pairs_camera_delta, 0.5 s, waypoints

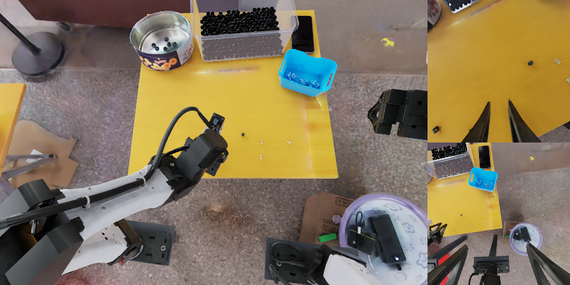R 312 -42 421, 9 -13 99, 99 13 -8, 92. L -12 9 706, 24 -31 92, 90 43 -9, 26. Camera 713, -4 -33 -94

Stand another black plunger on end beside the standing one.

R: position x=+0 y=+0 z=+0 | L: position x=-53 y=+4 z=-38 rotation rx=-27.9 ry=-7.3 rz=+7.2 grip=+1
